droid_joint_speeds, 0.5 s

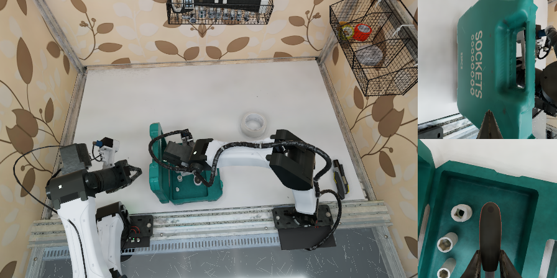R joints 69 113 80 -42 22 51, 206 66 64, 43 10 -90, 27 -96 2, 20. L joints 16 33 46 -82 43 -4, 123 223 200, 45 -58 -68, 3 -75 66, 0. Camera -175 31 917, 49 -3 -87, -6 -100 0

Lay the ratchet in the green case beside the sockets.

[0.00, 0.07, -0.11, 0.18, 0.00, 0.00, 0.93, 0.00, 0.00, 0.00, 0.00, 0.00, 0.00, 1.00]
